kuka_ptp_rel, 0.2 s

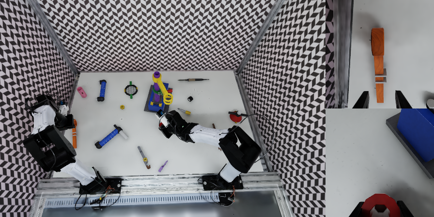R joints 44 97 47 2 -2 -2, 297 -11 53, 45 48 -75, 72 -69 -1, 41. L joints 34 101 76 -59 2 22, 287 491 88, 10 3 -99, 20 -98 -1, 35. Camera -92 19 943, 49 -3 -87, -3 -100 2

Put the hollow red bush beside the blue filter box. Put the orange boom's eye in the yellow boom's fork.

R: PTP_REL {A1 -0.06, A2 0.07, A3 0.32, A4 -0.29, A5 -0.12, A6 0.12}
R: GRIP(0.0)
